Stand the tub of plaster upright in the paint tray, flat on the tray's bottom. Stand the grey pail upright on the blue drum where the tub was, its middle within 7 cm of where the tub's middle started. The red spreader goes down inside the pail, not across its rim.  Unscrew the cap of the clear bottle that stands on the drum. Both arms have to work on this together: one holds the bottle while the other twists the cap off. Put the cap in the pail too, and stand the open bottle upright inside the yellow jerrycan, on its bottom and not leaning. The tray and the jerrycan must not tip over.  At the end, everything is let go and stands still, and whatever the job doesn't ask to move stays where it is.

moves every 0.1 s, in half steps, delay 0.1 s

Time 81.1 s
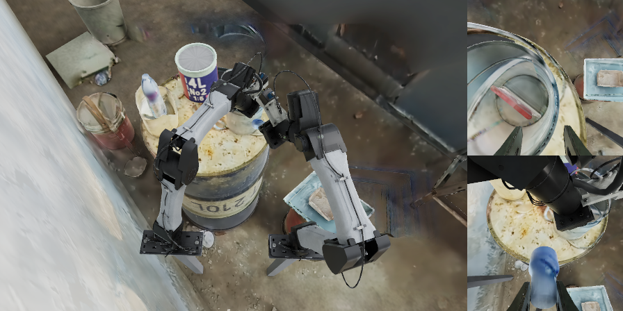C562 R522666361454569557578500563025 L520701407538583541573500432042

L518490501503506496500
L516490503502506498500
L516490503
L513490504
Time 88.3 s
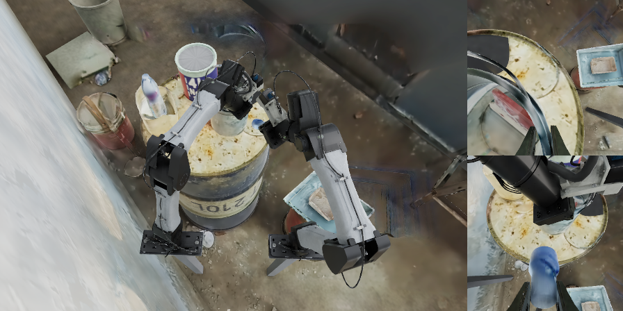C562 R522666361454569557578500563025 L512695397543583535562500422016

L449530439492526499490
L450532437494526497490
L450534435492526497490
L450536433492526497490
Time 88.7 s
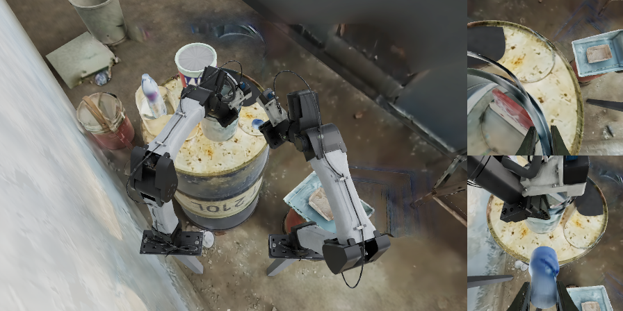C562 R522666361454569557578500563025 L502694390546583532556501417016

L452536433492526497490
L453538429490526496490
L455538430491526494490
L455538432491526492490
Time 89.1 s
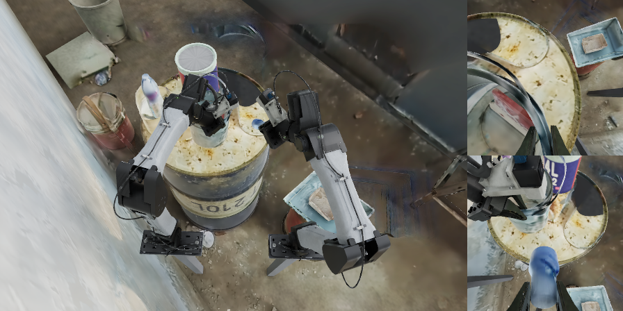C562 R522666361454569557578500563025 L492694381548582530549503413016

L459538430491526492490
L478536448491522492490
L502554466489518492490
L513570480487514492490
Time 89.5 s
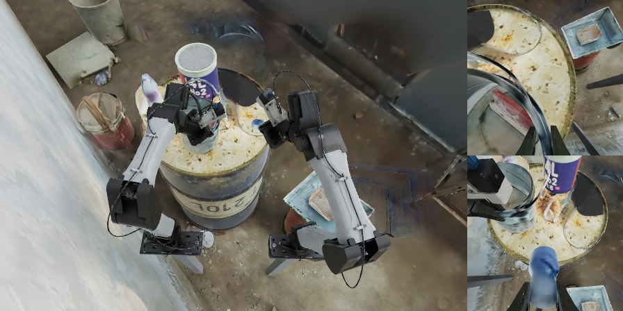C562 R522666361454569557578500563025 L483695373550582528543505410016

L515582482485510491490
L513574482483508491490
L511566482483506491490
L513560482483506491490
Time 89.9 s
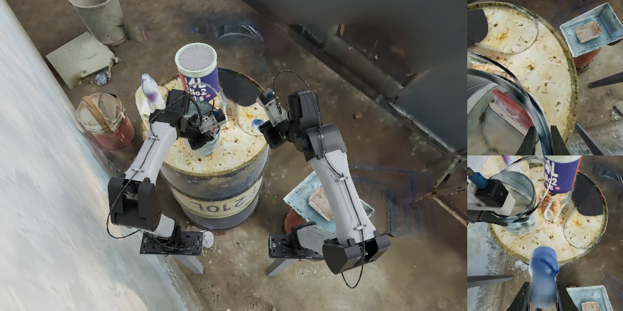C562 R522666361454569557578500563025 L483701373551581528540506409016

L511558482483506491490
L511556482483506491490
L511556482483506491490
L511556482483506491490
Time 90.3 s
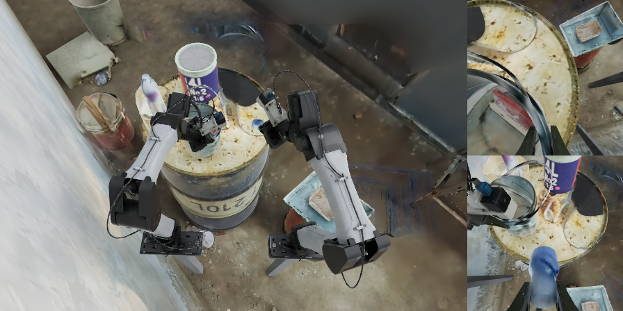C562 R522666361454569557578500563025 L484704373551581528540506408016

L511556482483504493490
L509552481483504493490
L509546481483504493490
L509544481481504493490
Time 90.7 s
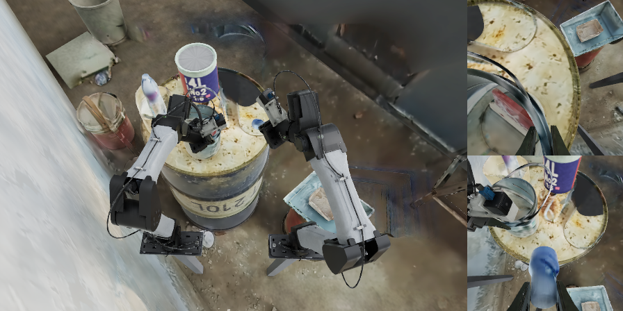C562 R522666361454569557578500563025 L484706373552581528539506408016

L511542482483504493490
L511542482483504493490
L509542481483504493490
L509538483483504493490
L508528491487504494490
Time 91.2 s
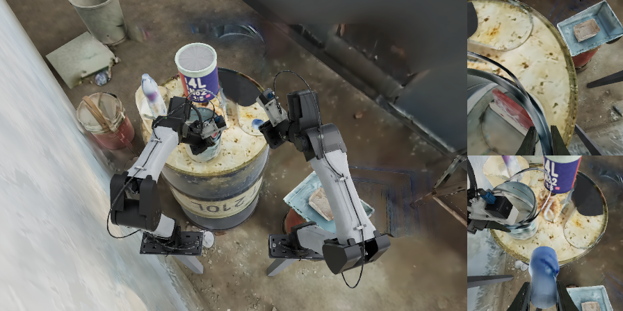C562 R522666361454569557578500563025 L484708371553581525539503408016

L505518495492502497490
L503508496
L502506498
L502506498
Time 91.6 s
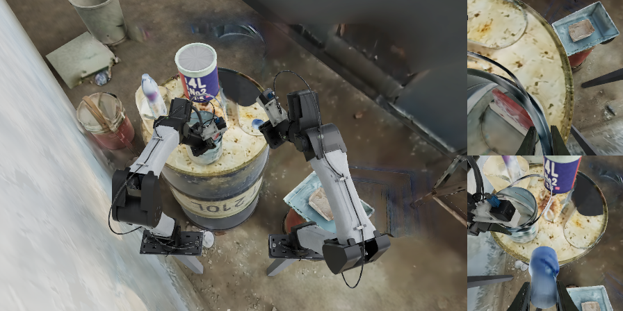C562 R522666361454569557578500563025 L485710371554581522538499408016

L502506498
L500506498
L500506498
L502506498
L502506498
L501506496
L500504498
L500504498
L500506498498500500508
L500506498
L500506498498500500514
L498504498498500502513
L496502497497498504522
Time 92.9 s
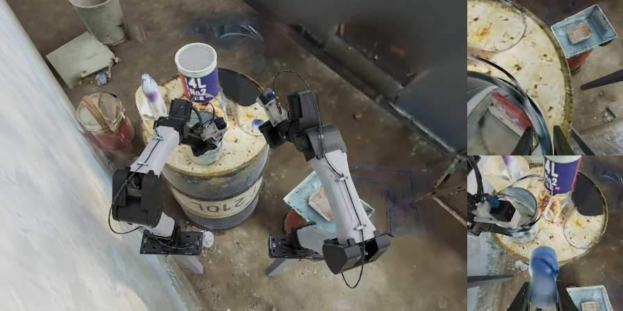C562 R522666361454569557578500563025 L486711371557580521536499407029

L494500499497496504515
R475508514496504499490 L481482493497496504507
R453514527494508497490 L469464491
R441520535492512497490 L458436495506498503500
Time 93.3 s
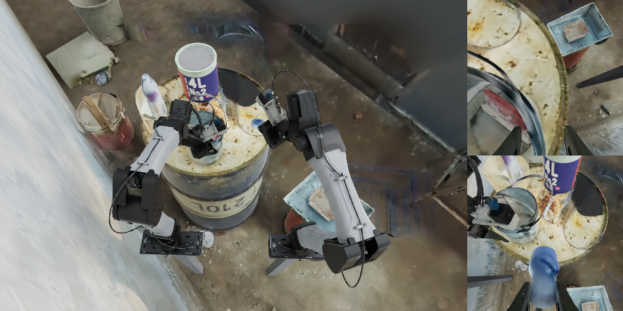C562 R520667362454569556577500563025 L484711368556581517537494407043

R447514536494518497490 L452412498512498502500
R462498532498518500490 L457408501518500501500
R463490530502518500490 L465400504520502499500
R460490532502518500490 L473392504518504499500
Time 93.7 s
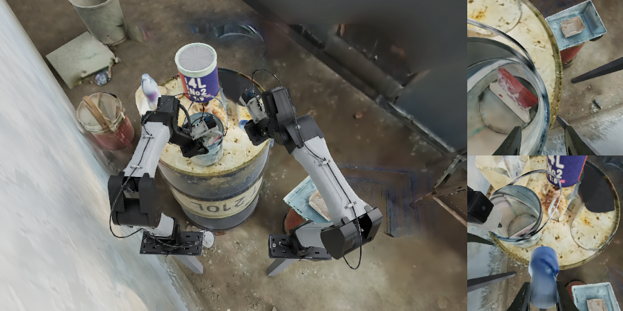C562 R511673366459574553579501561025 L477704365554583515539491408043

R457494529502516500490 L475388506518502499500
R449500536502518500490 L464406500523486496500
R443502539502520500490 L449426491525470494500
R434504542500522498490 L439438478524460492500
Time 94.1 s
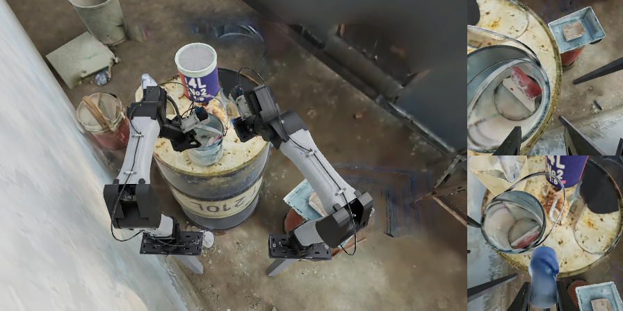C562 R503676370462576553582501557025 L471691365555581521542495409043

R434506542500524498490 L439446467518454489500
R434506544500524498490 L439458467514452488512
R436504542502524500490 L440462470512450488512
R434504542502524500490 L440462468512450486515
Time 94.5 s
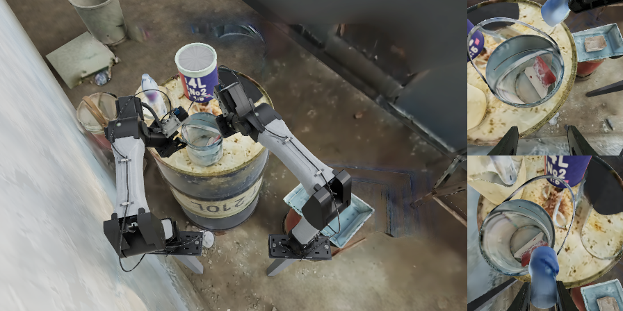C562 R490681377469579553587500550025 L458683361549575545565503424055

R435506540502524500490 L440460468512450486509
R433508539502524498490 L442462468512450486513
R435510538502524498490 L444464468512450486509
R433510537504524499490 L445466466513450484513
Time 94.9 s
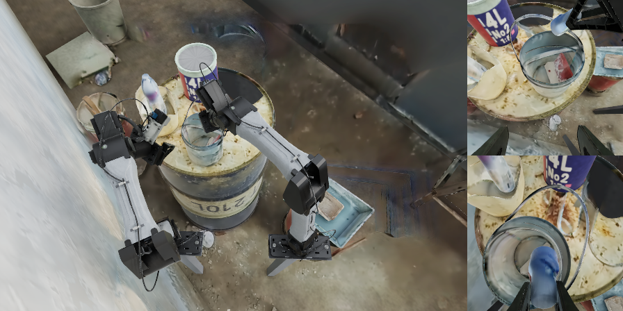C562 R480684383474580554590500544025 L448678357539570560582504443070

R435508538504524501490 L447466467513452484509
R457500525504518501490 L469474477510468488500
R479494515506514501490 L475478480508472489509
R493484505506510501490 L473480479508472489509
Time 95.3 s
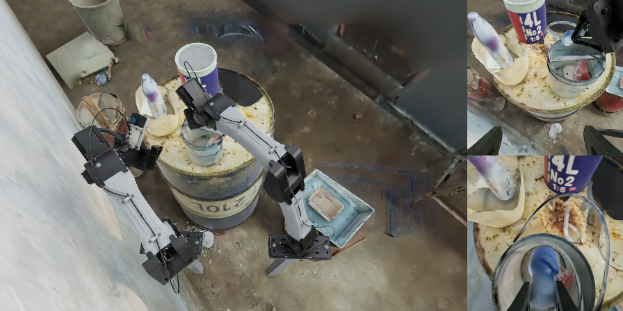C562 R471689388480581555593499536025 L438673353526563573594502465085

R493480503506506501490 L469480477508470489500
R494484501506504501490 L483484483506480491500
R494490501504504501490 L488486486505484493500
R494494501 L488486488505484493500
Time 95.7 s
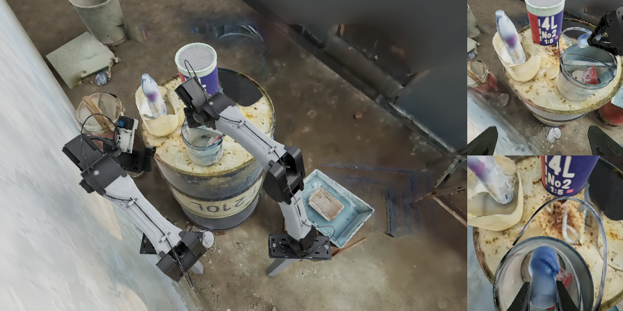C562 R471687388480580557594499534025 L433671351518560578597500478089

R496496501 L488484486505484495500
L490484486505486495500
L492484488507486495500
L492482488507486497500
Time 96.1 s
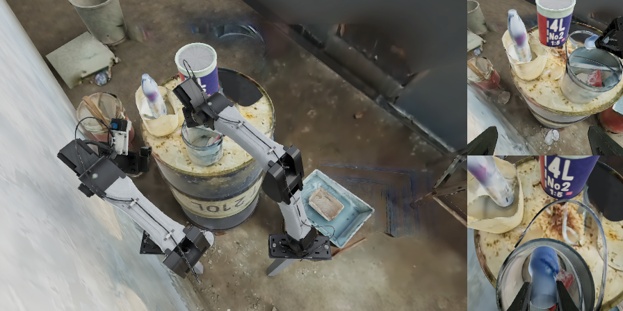C562 R470686388480579558594499533025 L430671350514559580599497484089

L492482488507486497500
L493486491505488497500
L499488494504492499500
L503490496
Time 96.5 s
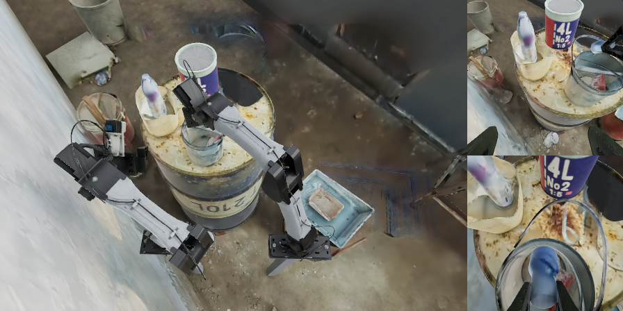C562 R470686388481579558594499533025 L428669349510557582599496490089

L505490497
L503490496
L502492498
L502492498
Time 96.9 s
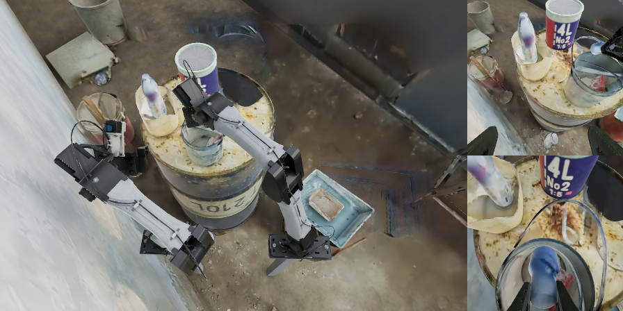C562 R470686388481579558594499533025 L428669349510556582600496491089

L500494498
hold
hold
hold
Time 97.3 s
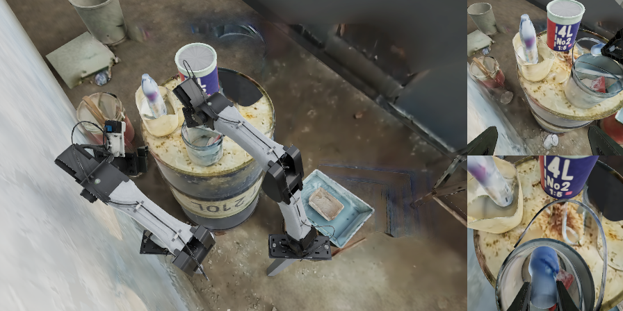C562 R470686388481579558594499533025 L428668348509556583600496492089

hold
R500528498490500496490
R500556498481500493490
R496578501475500492490
R495582503472500495490
R496574510474500498490
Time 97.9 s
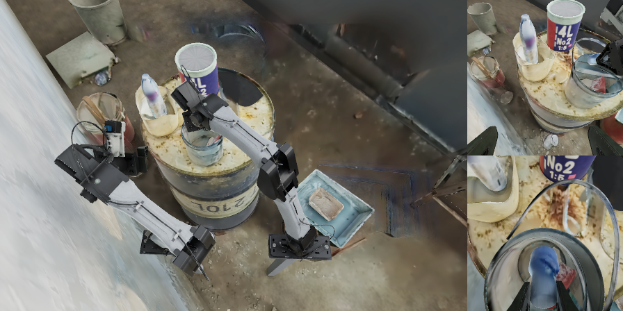C562 R470696387486585550594496534025 L428668348509556583600496492089

R498566512478502500490
R501562518482502501490
R505562517482504501490
R506540515488504502490
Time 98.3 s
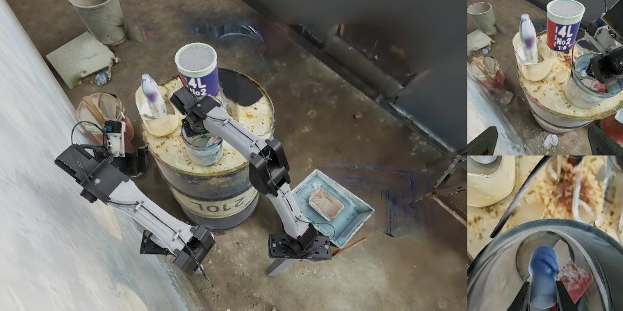C562 R468709387489591539593496536025 L428668348509556583600496492089

R504536513491504503490
R504530511495504505490
R506534513497504506490
R511534508
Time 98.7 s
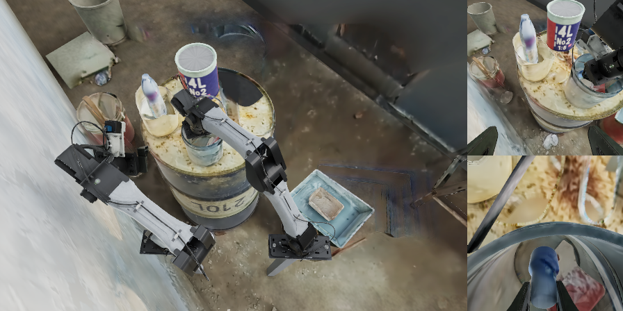C562 R467714388488593536593498536025 L428668348509556583600496492089

R518536503494504499490
R515532507
R515534505
R515528505
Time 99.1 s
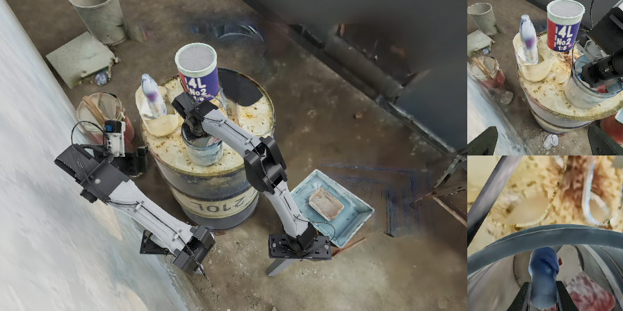C562 R467718388488593536593498536025 L428668348509556583600496492089

R515526505
R515526505
R515530505
R520534503
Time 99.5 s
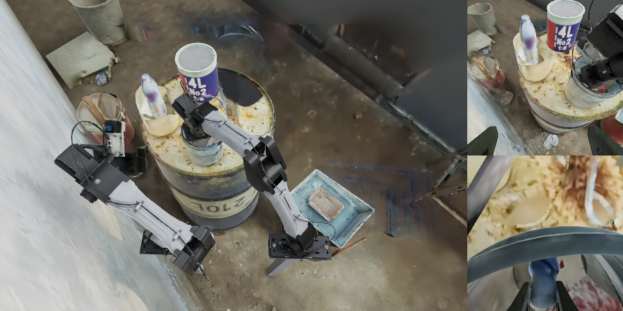C562 R466719389487592536593499536025 L428668348509556583600496492089

R522534502496504497490
R524534502495504495490
R526534502495504495490
R526534502495504495490
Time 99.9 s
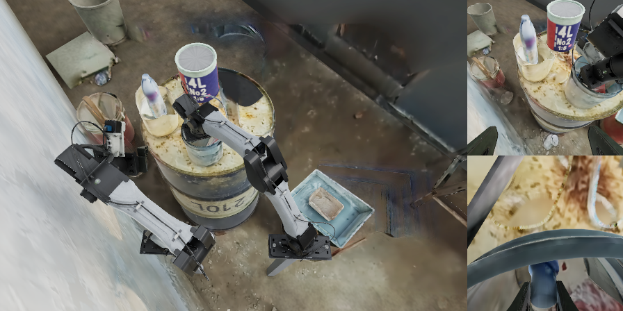C562 R466719389485592536593501536025 L428668348509556583600496492089

R526534502495504493490
R526534502495504493490
R526534502495504493490
R526534502495504493490
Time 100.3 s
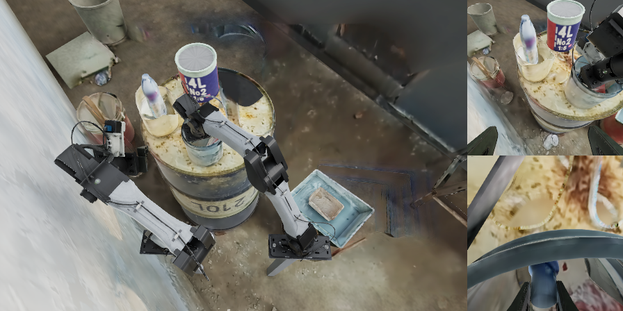C562 R466719389484592536593502536025 L428668348509556583600496492089

R526534502495504491490
R526534502495504491490
R526532502495504491490
R526532502495504491490
R526532502495504491490
R500500500500500500490
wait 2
R505500505
R511496506498504498490
R515490507499504494490
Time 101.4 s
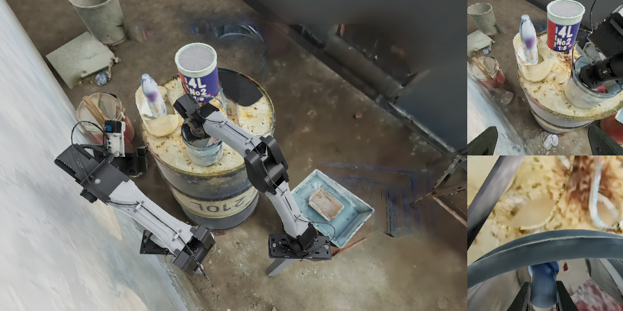C562 R466719389484592536593502536025 L428668348509556583600496492089

R519488509499506494490
R519486517503506494490
R521486520503506496490
R521488520504506499490
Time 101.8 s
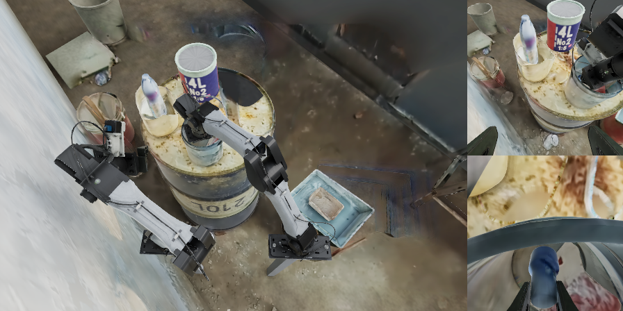C562 R468719388489594534594499535025 L428668348509556583600496492089

R515490519504504501490
R510494514
R504498511
R505504509
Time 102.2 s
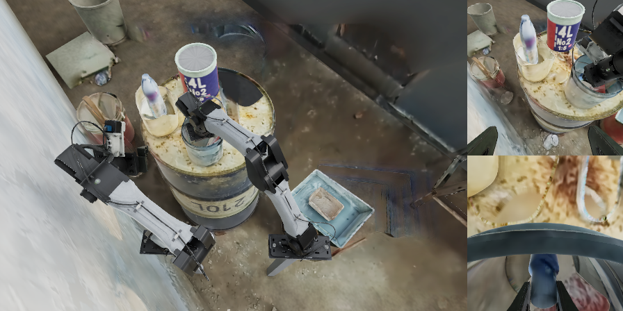C562 R470719389489593534594499533025 L428668348509556583600496492089

R505510507
R508514503
R507512505
R507510505
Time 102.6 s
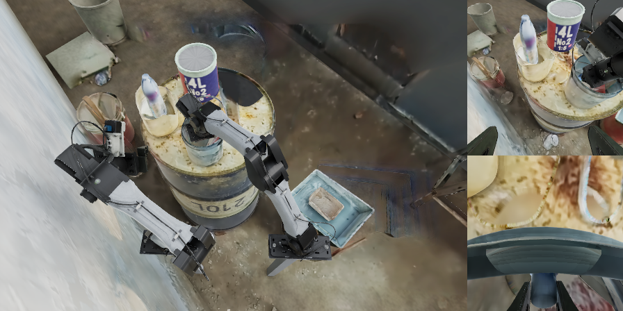C562 R469722389489593534594499533025 L428668348509556583600496492089

R507506505
R507502505
R507498505
R505496505
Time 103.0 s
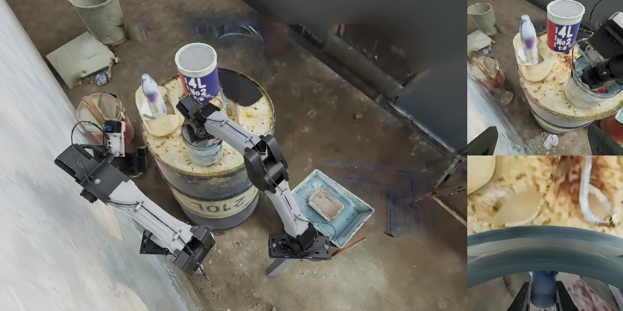C562 R470723389489593534594499533025 L428668348509556583600496492089

R507496505
R507496505
R505494505
R506494503
R506494503
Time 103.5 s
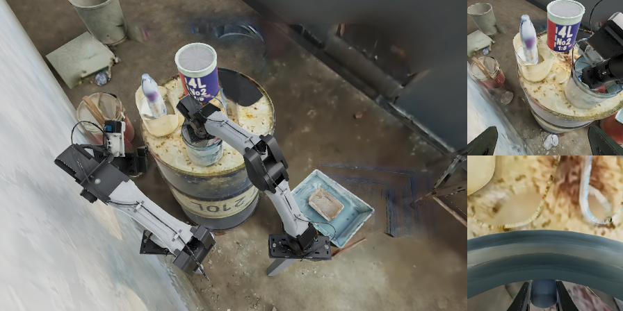C562 R470723390489593535594499533025 L428668348509556583600496492089

R506494503
R506494501
R504494501
R502494500
R502494500
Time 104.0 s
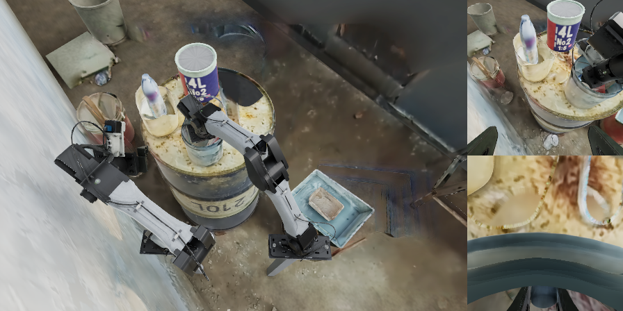C562 R470723390489593535594499533025 L428668348509556583600496492089

R502494498
R500496498
R498494498
R496496497
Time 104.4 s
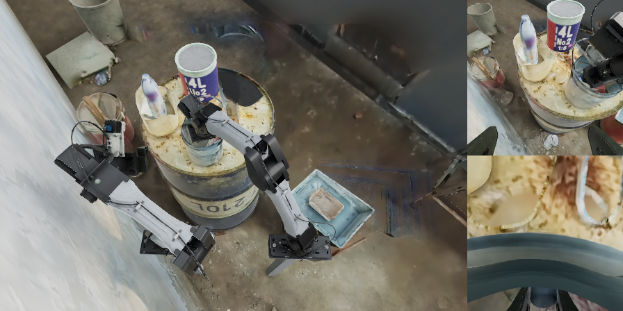C562 R471723390489593535594498533025 L428668348509556583600496492089

R496496497
R498496498
R498496498502500500514
R496496499502500500508
R496496499502500502512
R496496499
R494472499
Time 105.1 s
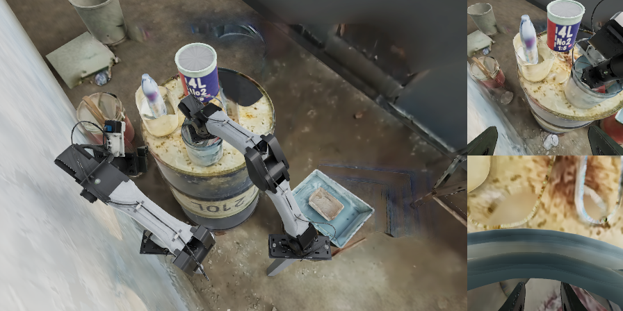C562 R471723390490593535594498533037 L428668348509556583600496492089

R490450500
R490416500
R485392506509500508500
R485388504515500509500
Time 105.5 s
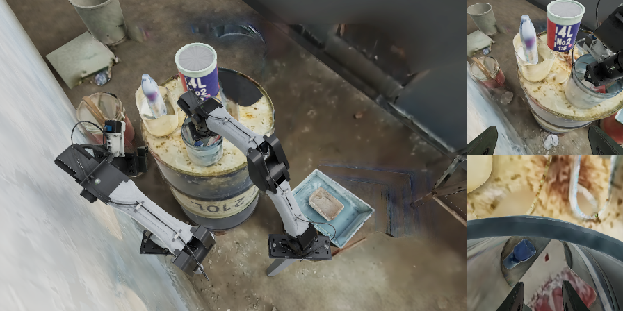C562 R472715389491594534594497533037 L428668348509556583600496492089

R488390496517500509500
R493384479521498510509
R494374464524494512509
R501370443524490512525
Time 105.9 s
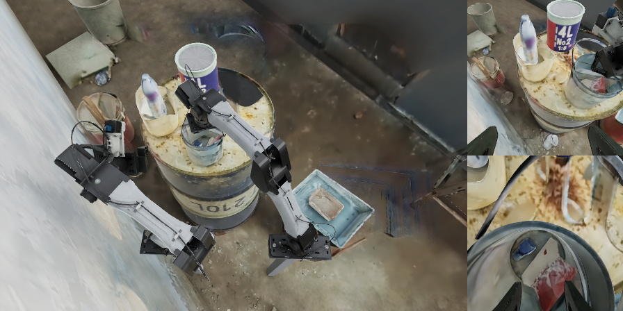C562 R473700388488591540595498532044 L428668348509556583600496492089

R514382425519488507521
R518402418516484503532
R518414416514482500522
R510452443509486497511
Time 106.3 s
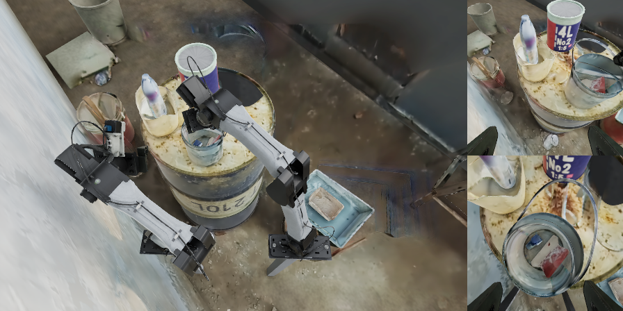C562 R475678376479584550593501537082 L428668348509556583600496492089

R501484470503492496500
R495512491499494494500
R492524497495496491500
R490520496497496491500
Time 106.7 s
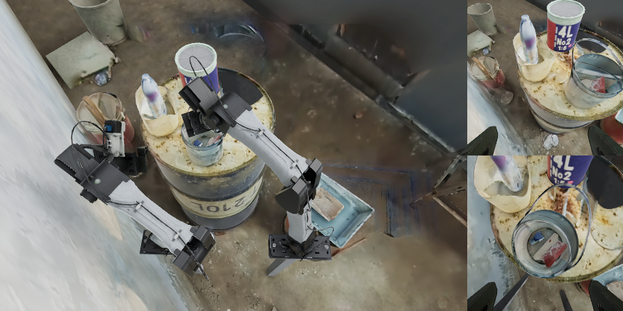C562 R477672371477582553592501539088 L428668348509556583600496492089

R490518498497496493500
R488514500499496496500
R489514502
R491512503
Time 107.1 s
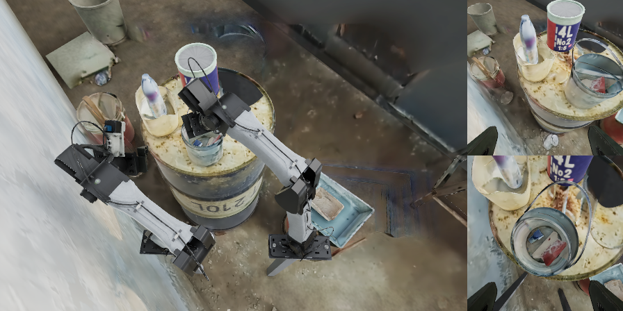C562 R477673371478582552591499540088 L428668348509556583600496492089

R494506501
hold
R500496500
R500494500
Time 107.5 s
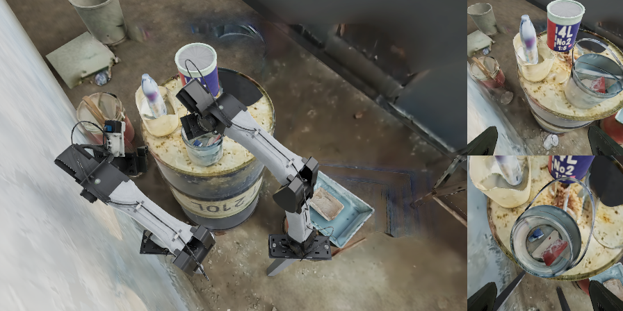C562 R476675371479583551591498541088 L428668348509556583600496492089

R500494500
R500494500
R500496500
R500494500
